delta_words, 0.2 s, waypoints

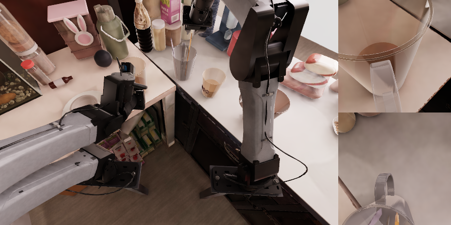R 81 360 586, -10 90 43, 99 12 0, 28. L -134 449 364, 6 54 84, 100 0 -7, 36. Camera 553, -2 86 52, 100 2 0

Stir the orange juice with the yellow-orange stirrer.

R left 2 down 19 away 4 tipnear 2 tipright 1 close 1 L left 1 down 3 away 1 tipnear 1 open 1
